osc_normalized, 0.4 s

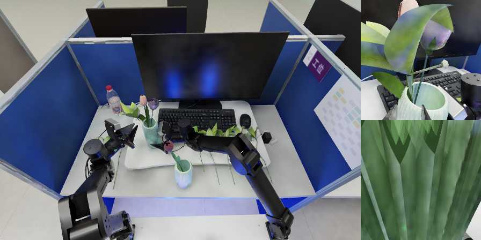R 397 209 105, 10 97 -21, 99 -10 -1, 72. L 361 274 254, 79 -61 6, -61 -77 21, 24. Camera -114 72 854, 64 0 -77, -2 -100 -2

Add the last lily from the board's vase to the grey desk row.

[0.000, 0.000, 0.000, 0.000, 0.000, 0.000, -0.49, 0.141, -0.109, 0.006, 0.004, -0.002, -0.003, 0.60]
